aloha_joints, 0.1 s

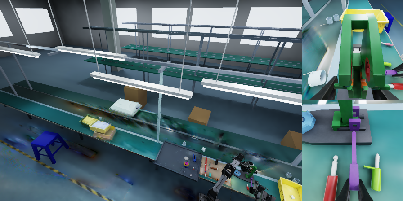R joints -23 70 9 16 -11 -12, 265 -268 26, 72 -8 -69, -11 -99 0, 14. L joints -34 137 116 -24 51 40, 421 -233 144, -6 -88 -47, -100 8 -2, 58. Camera -861 589 1754, 80 25 -54, 30 -95 0
[-0.585, 2.388, 2.026, -0.425, 0.884, 0.691, 0.63, -0.406, 1.214, 0.162, 0.287, -0.198, -0.217, 0.15]

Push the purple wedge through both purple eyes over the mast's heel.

[-0.565, 2.366, 1.999, -0.467, 0.922, 0.717, 0.64, -0.393, 1.243, 0.189, 0.289, -0.180, -0.222, 0.00]
